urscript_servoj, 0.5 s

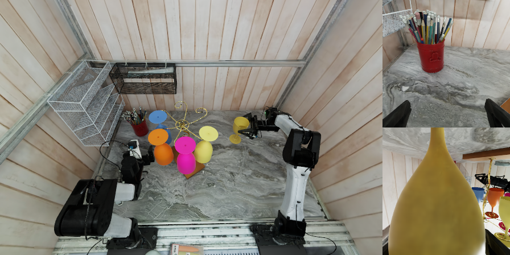R joints -10 140 114 -58 -80 96, 501 -225 145, 19 97 -17, -98 19 0, 92. L joints 0 88 14 61 -3 -4, 373 313 117, 97 5 -23, 7 -100 6, 93. Camera -51 62 801, 63 -1 -77, -2 -100 0
servoj([-0.1682, 2.4359, 1.9873, -1.0072, -1.3902, 1.6794]) # right
rq_move(1) # right
servoj([0.0056, 1.5402, 0.2494, 1.0574, -0.0581, -0.0717]) # left
rq_move(0) # left

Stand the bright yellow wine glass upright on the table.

servoj([-0.1916, 2.1625, 1.7205, -1.0417, -1.3780, 1.6329]) # right
rq_move(0) # right
